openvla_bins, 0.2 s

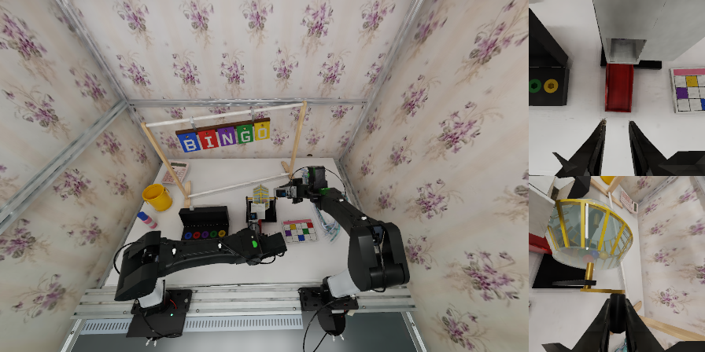R 79 59 768, -71 -2 71, -4 -100 -6, 17. L -40 258 694, -6 13 99, 100 -5 6, 31. Camera 791, 1 -64 -77

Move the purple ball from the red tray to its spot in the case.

129 135 123 128 128 127 35 128 128 128 128 128 128 83
